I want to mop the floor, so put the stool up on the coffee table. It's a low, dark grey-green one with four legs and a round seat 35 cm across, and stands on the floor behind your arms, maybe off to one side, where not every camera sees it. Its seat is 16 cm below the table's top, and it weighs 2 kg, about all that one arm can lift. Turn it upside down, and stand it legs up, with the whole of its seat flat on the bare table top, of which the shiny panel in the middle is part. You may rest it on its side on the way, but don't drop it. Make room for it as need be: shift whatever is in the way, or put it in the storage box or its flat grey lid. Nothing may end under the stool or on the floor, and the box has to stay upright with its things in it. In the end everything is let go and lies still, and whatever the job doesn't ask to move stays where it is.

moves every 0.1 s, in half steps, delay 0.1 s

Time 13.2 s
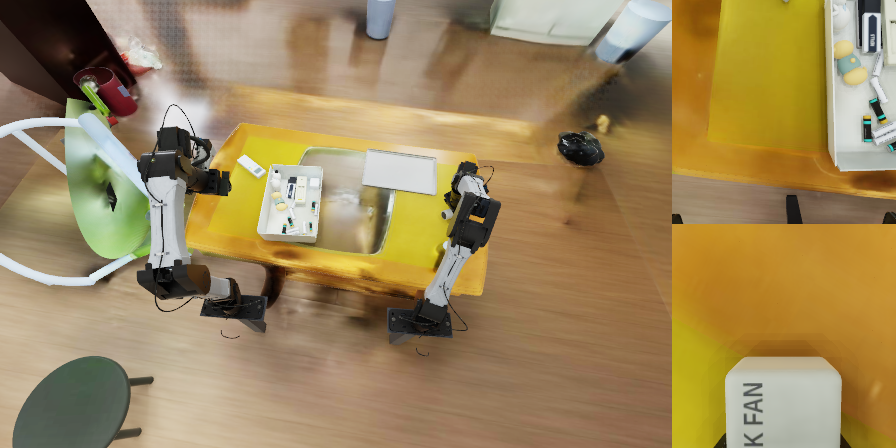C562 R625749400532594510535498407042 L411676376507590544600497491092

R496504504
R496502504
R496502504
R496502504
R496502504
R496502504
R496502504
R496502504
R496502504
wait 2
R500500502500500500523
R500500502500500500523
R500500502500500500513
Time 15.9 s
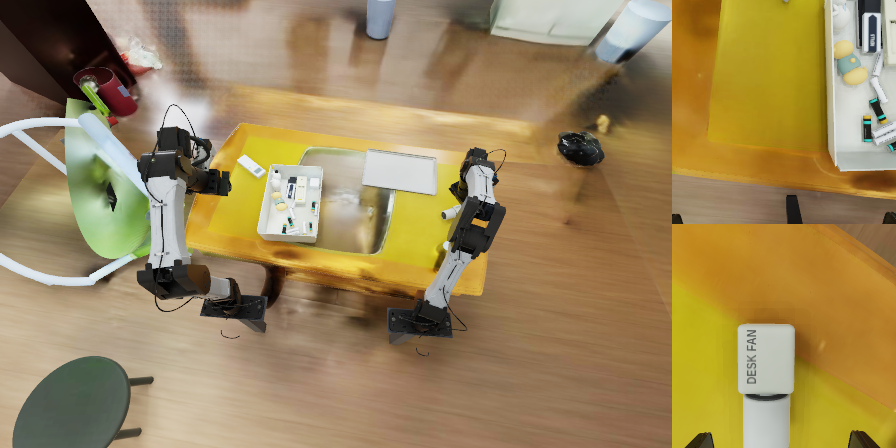C562 R623727396532594510537497407064 L411676376507590544600497491092

R479438416504490496500
R483452411504490496500
R485456413503490494500
R489456413505490493500
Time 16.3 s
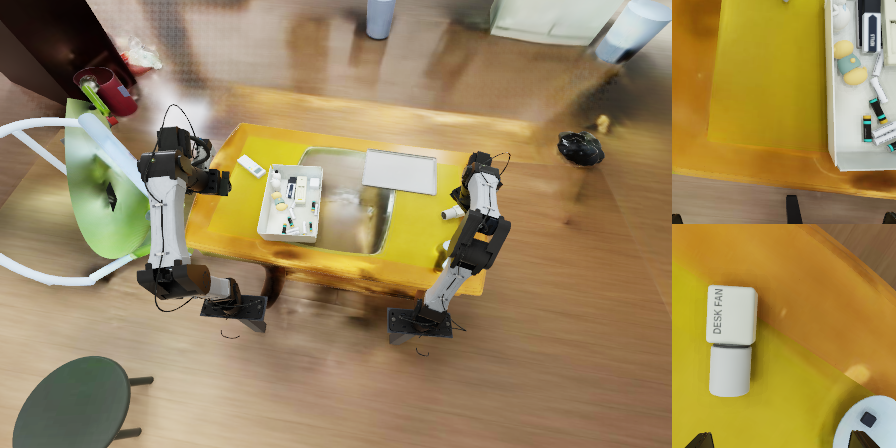C562 R619720383533594512542497409064 L411676376507590544600497491092

R489460413506490495500
R489462413506490495500
R487464413506490495500
R485466415506490495500
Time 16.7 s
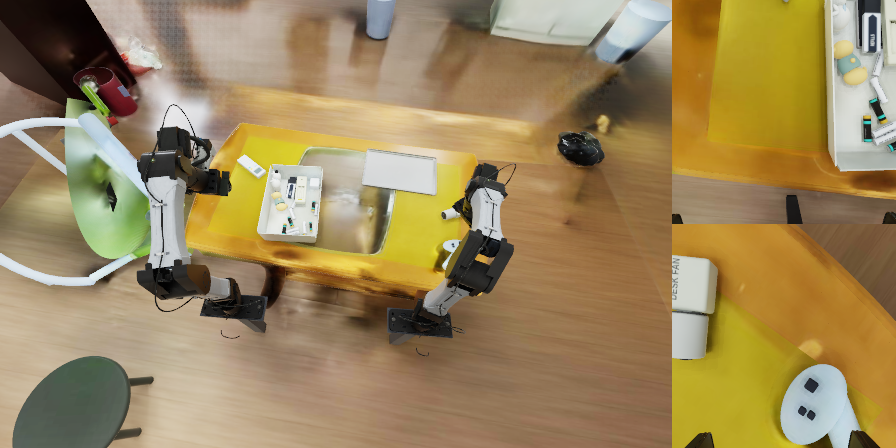C562 R618715369535593514545496411064 L411676376507590544600497491092

R485468415506490495500
R485470413506490497500
R483474409504490498500
R480476408502488498500
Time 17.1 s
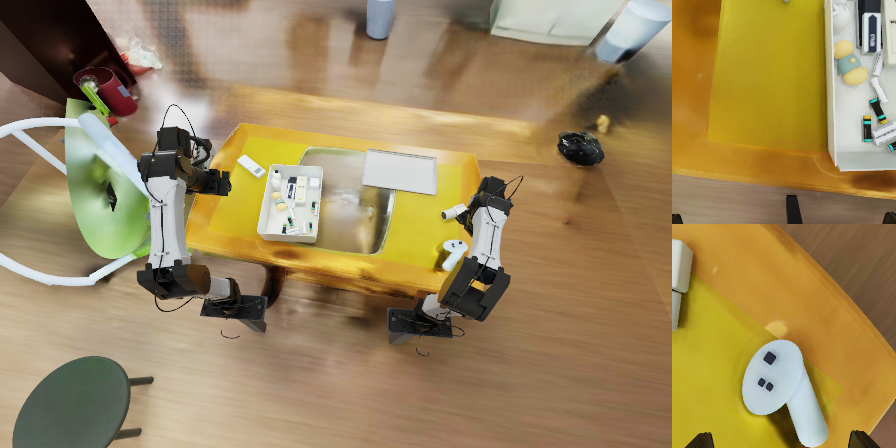C562 R616710356537591518548498412064 L411676376507590544600497491092

R479478410500488498500
R479482416500488500500
R482488442502490500500
R483492452502490500500
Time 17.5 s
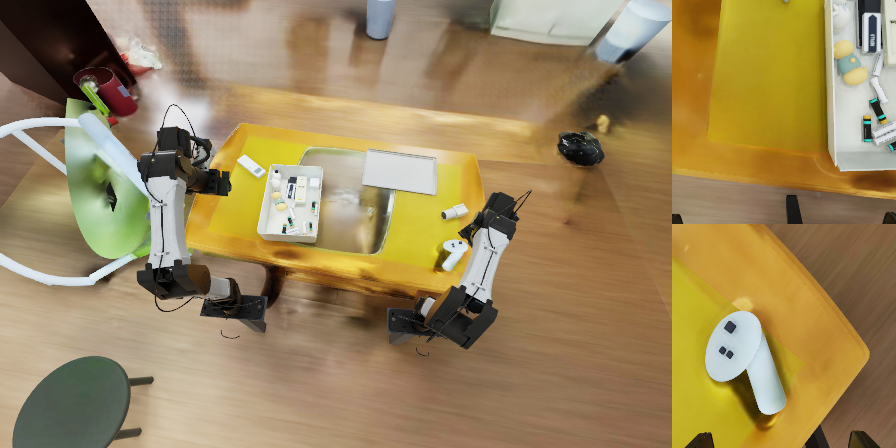C562 R615706342538590520550498414064 L411676376507590544600497491092

R483496453500490502500
R483496452498492502500
R484496459500492500500
R485498469500492502500
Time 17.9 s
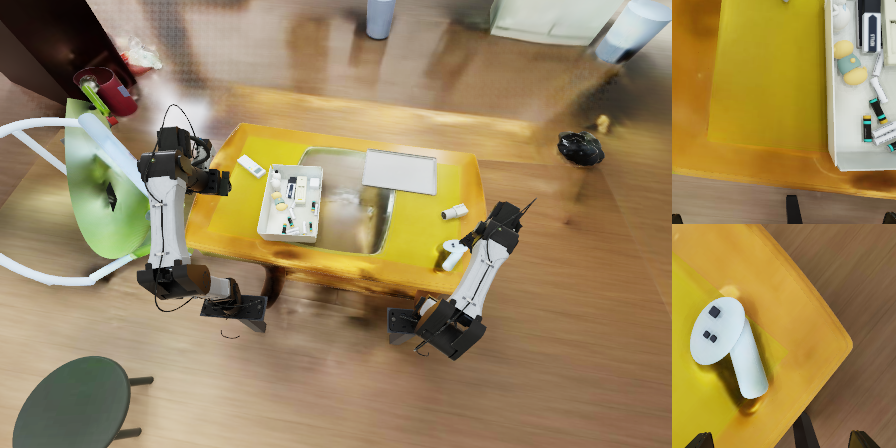C562 R614705336538590521553498415064 L411676376507590544600497491092

R485500471500494502500
R485502475
R485500475
R485500475
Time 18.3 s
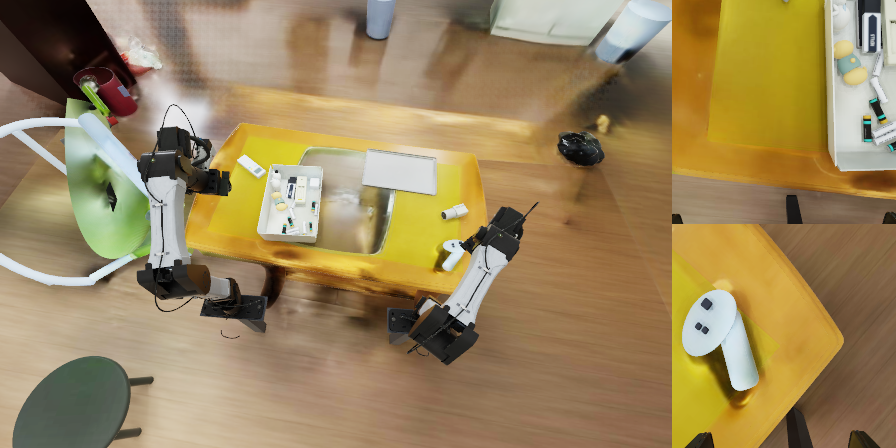C562 R613704332538590522554497416064 L411676376507590544600497491092

R488502477
R488502479500496502500
R486504483
R487506489
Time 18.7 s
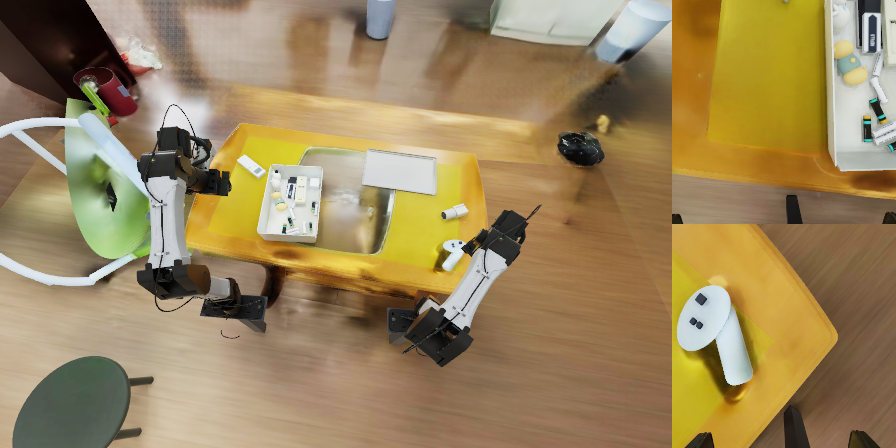C562 R613703330538590522554497416064 L411676376507590544600497491092

R487506491
R489506491
R489506491
R489506491
R489506491
R489506491
R489506491
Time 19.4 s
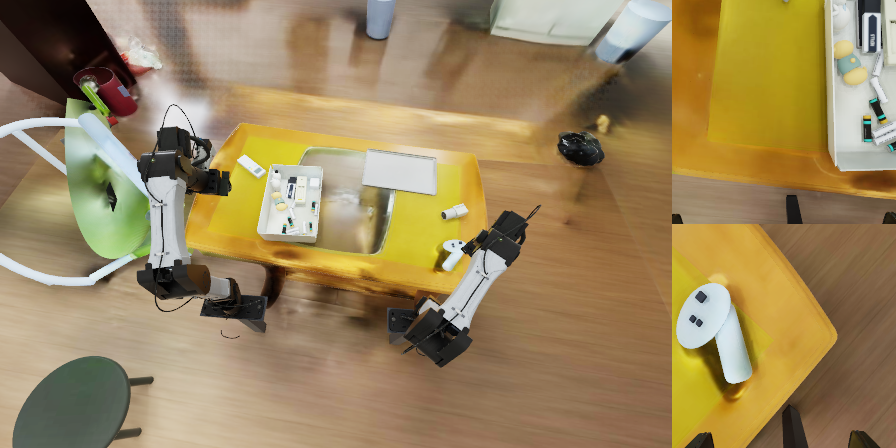C562 R613703330538590522555497417064 L411676376507590544600497491092

R491504493
R494502497
R496502498
hold
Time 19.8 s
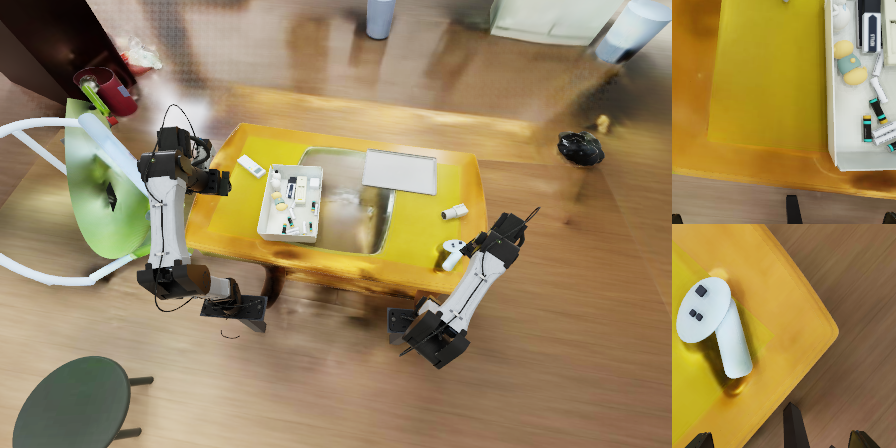C562 R612703329537590522555498417064 L411676376507590544600497491092

hold
L487508491504494500500
L474514483508490497500
L458524466514482495500
L449524455519478494500
L446526447521476492500
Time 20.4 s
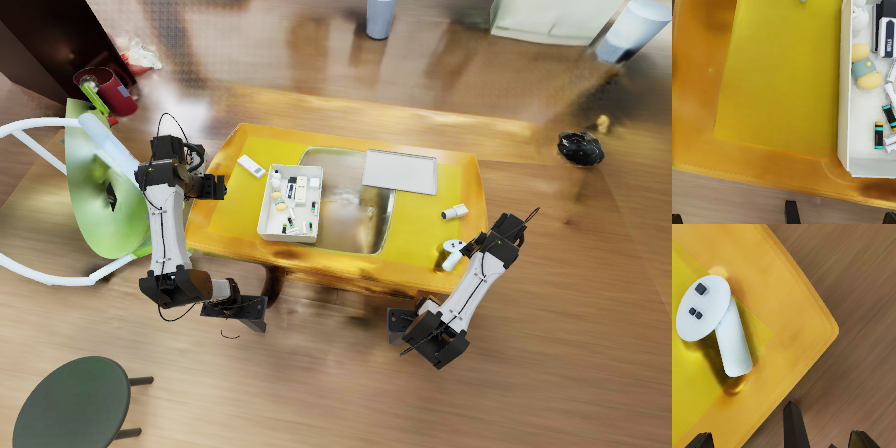C562 R611704329537590522555498417064 L405680374504588548600496500092

L448528449523478492500
L451530453523478492500
L453532457521480492500
L453532459523480492500
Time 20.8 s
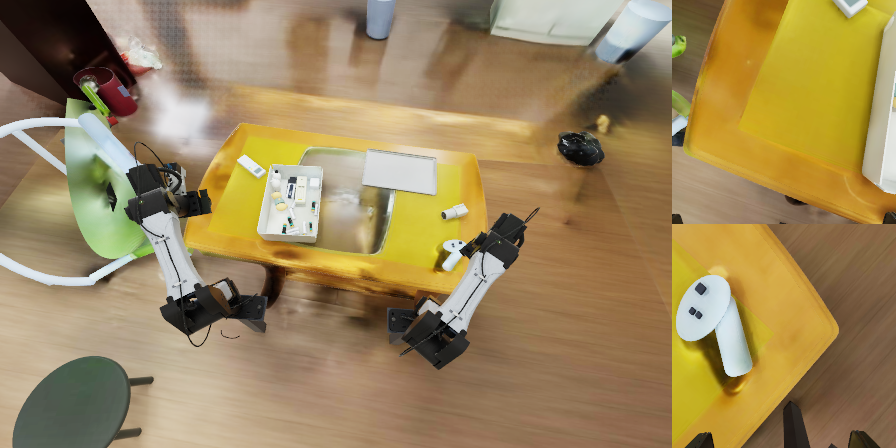C562 R611704329537590522555498417064 L394685365496581558598492518092

L453532459523480492500
L455530458523480492500
L456528462525482493500
L456528464528482495500
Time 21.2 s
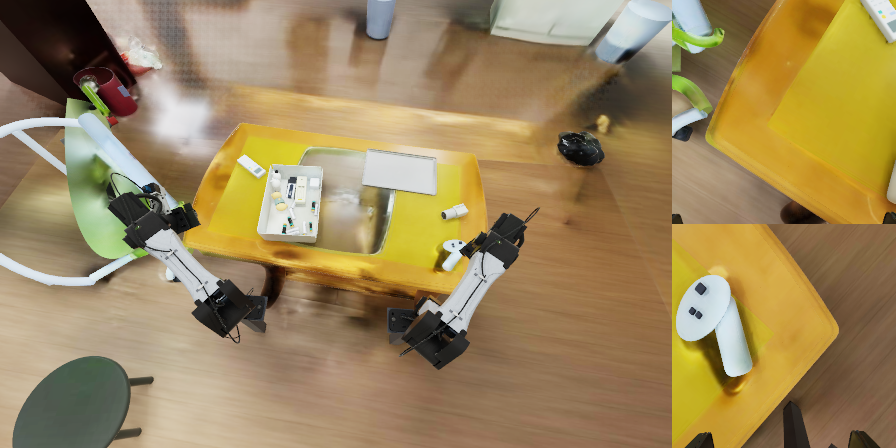C562 R611704329537590522555498417064 L383691356487575565592485535092

L456530464528482495500
L456528466528482495500
L456526466528482495500
L456528466528482497500
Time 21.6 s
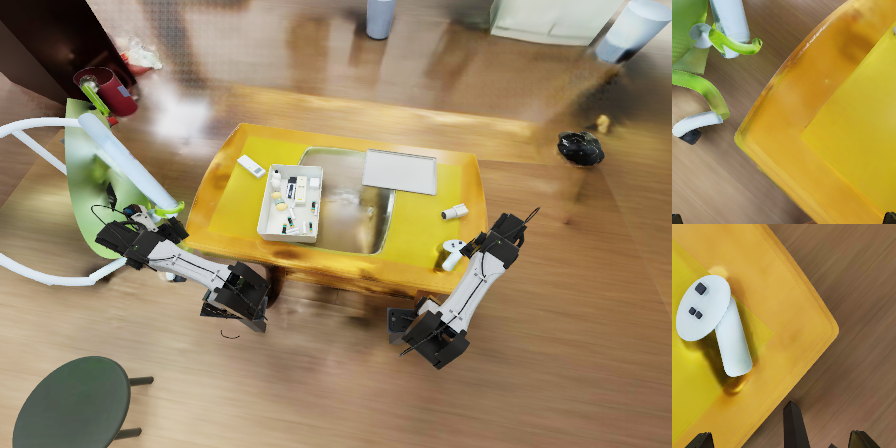C562 R611704329537590522555498417064 L372697348477567570584478549092

L456528464528482497500
L458532464528482495500
L458534462528480495500
L460536462528480495500
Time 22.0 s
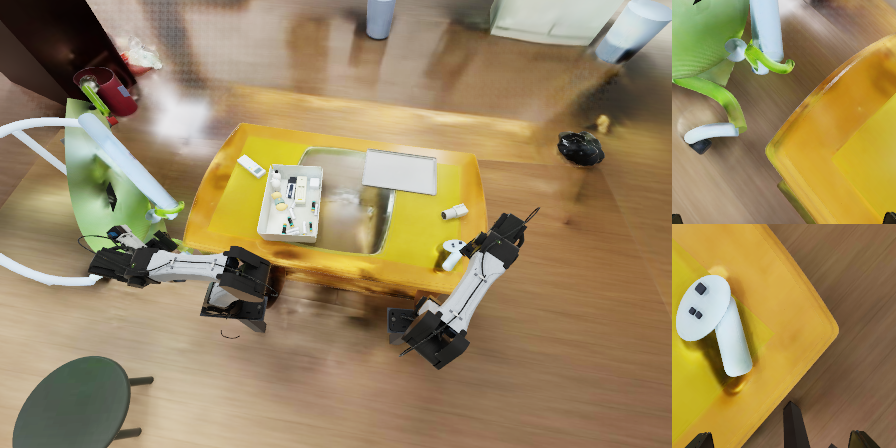C562 R611704329537590522555498417064 L362703340465558573575471559092

L462536460529480493500
L465540457529480493500
L467540455531478493500
L469542455531478491500
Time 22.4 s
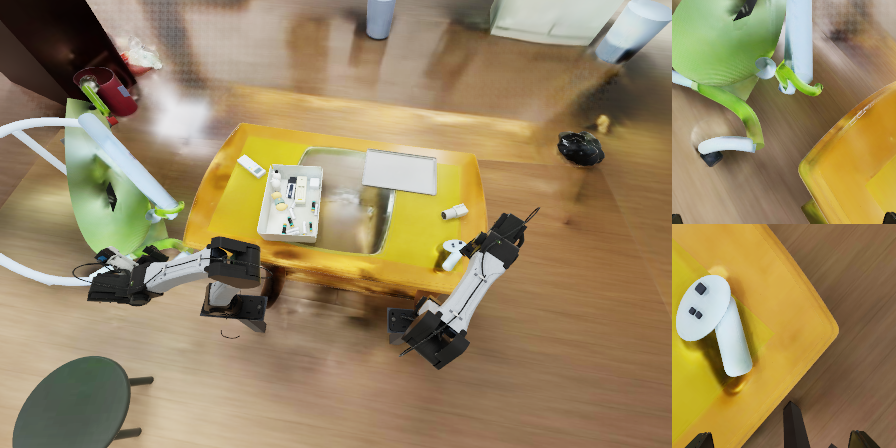C562 R611704329537590522555498417064 L353710331453550573566465566092

L471542455531480491500
L475544454533480491500
L477544454533480491500
L481544454533480489500
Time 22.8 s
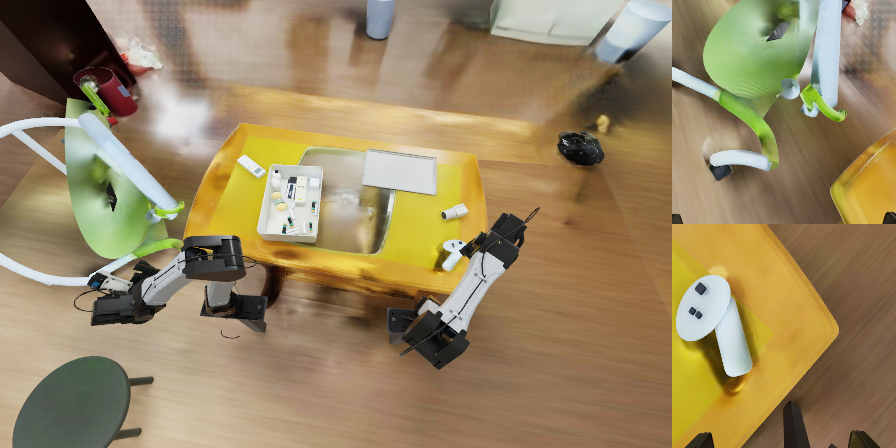C562 R611704329537590522555498417064 L345717321443541571556456570092

L483546452535480488500
L485546449535480490500
L489550451535482488500
L493550450535484488500
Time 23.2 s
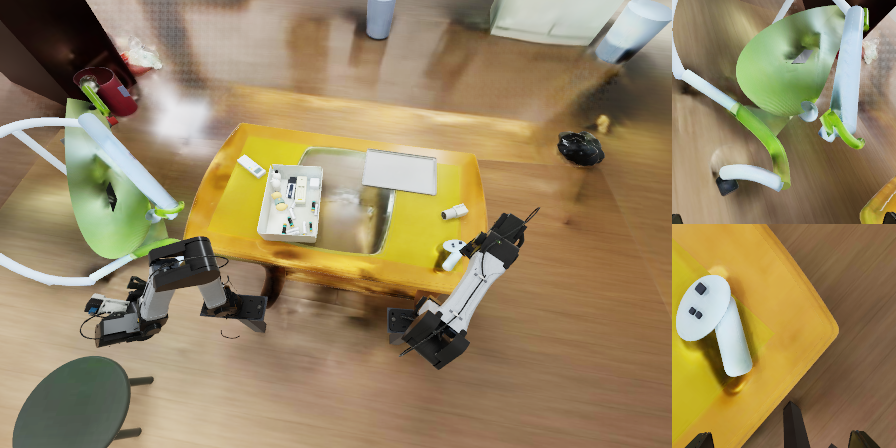C562 R611704329537590522555498417064 L340725310433533567546447571092

L493550450535484488500
L497548450535484490500
L499550450535484490500
L501550450535484490500
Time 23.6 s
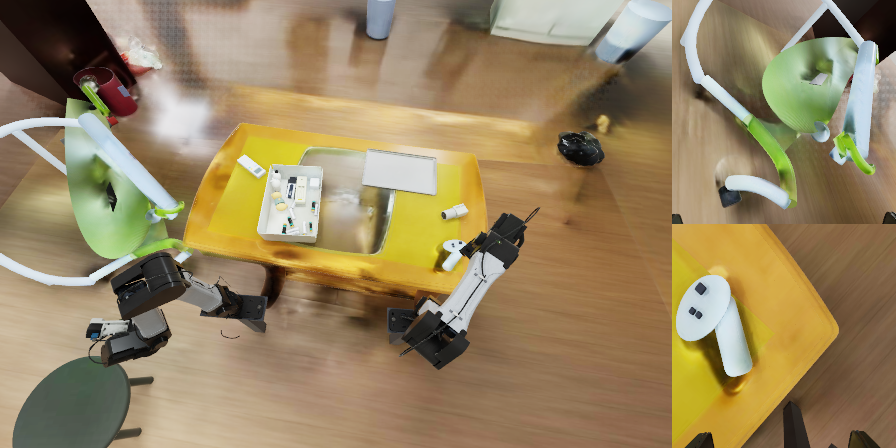C562 R611704329537590522555498417064 L336734299426526562537438569092

L501550450537486488500
L500548446537486490500
L496544440533486493500
L495542436532486495500
